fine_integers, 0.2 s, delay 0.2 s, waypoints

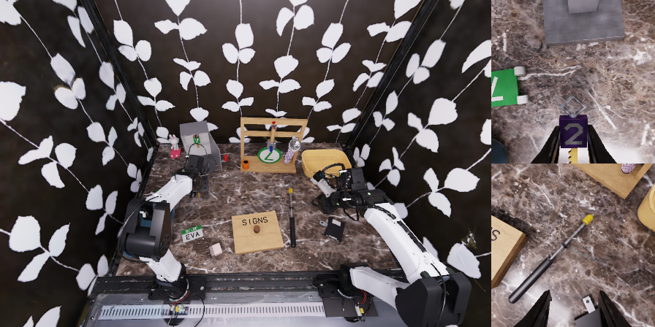R 269 -227 171, 46 33 -82, 57 -82 0, 46. L 390 274 88, 46 10 -88, 16 -99 -3, 28. Camera -131 74 873, 64 -2 -77, -1 -100 1
26927,-22745,17117,-27080,-8532,-8430,4644,39042,27403,8802,-29792,-2231,-7373,2794

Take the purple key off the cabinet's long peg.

26918,-22777,17136,-26993,-8662,-8509,4774,40513,26923,6049,-30945,-3581,-2697,1846
